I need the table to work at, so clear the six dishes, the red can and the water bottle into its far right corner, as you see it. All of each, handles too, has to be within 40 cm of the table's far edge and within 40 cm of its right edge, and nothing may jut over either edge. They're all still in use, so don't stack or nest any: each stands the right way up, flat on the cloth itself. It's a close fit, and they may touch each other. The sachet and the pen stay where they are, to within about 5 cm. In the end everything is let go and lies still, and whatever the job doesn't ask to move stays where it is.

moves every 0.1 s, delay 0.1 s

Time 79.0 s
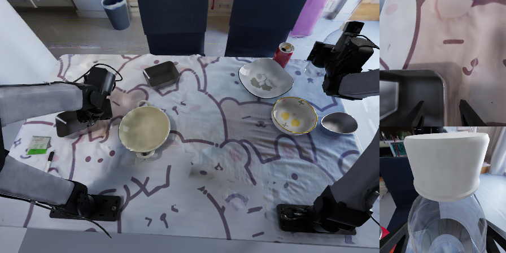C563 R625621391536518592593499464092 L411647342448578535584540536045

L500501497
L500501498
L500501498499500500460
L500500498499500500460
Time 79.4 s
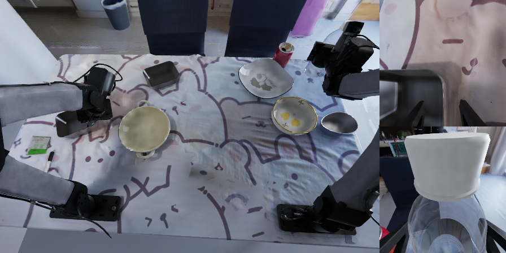C563 R625621391536518592593499464092 L412647342449578535585539536034

L500500498499500500477
L500500497
L500500498
L500500498
L500491499500500500498
L501482501501500499498
L502462502502501499498
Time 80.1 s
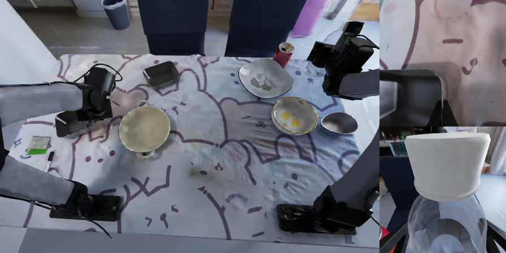C563 R625621391536518592593498464092 L412647342449578535585539536003

L503442504504502499498
L508429506506505500498
L511429502505509500498
L525446494501513501498
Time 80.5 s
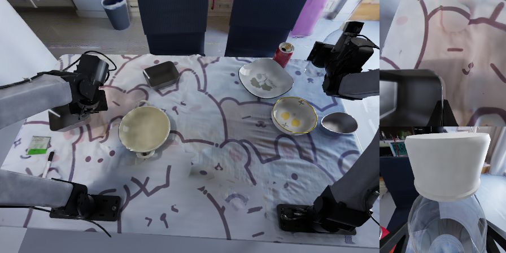C563 R625621391536518592593498464092 L413634343451578539586537536003

L538460489498516501498
L557470488498520501498
L566473488500522501498
L572474488502524500498
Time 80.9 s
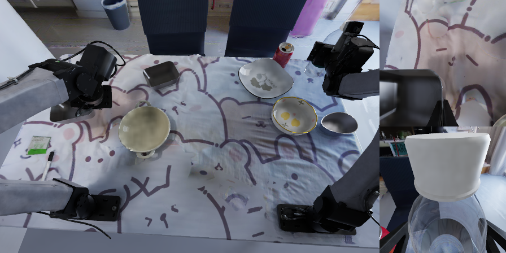C563 R625621391536518592593498464092 L426625340458579545591539517003

L573475489504525499498
L572476491504526498498
L573478493504527498498
L575481494504529498498
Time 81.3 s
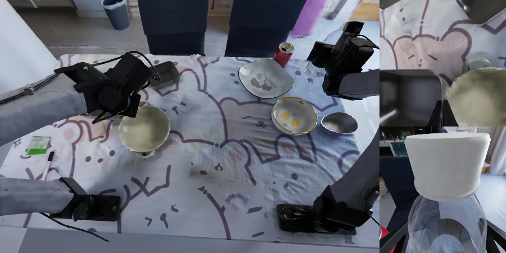C563 R625621391536518592593498464092 L448622335472579555592538491003

L578485494503531499498
L580488494502533499498
L585486498504534497498
L590490499504536496498
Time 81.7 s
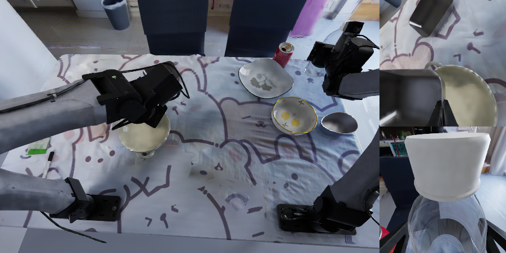C563 R625621391536518592593498464092 L471621329491580559581540458003

L592494499503537497498
L595493498503537496498
L596489497503537494498
L597484496504537492498
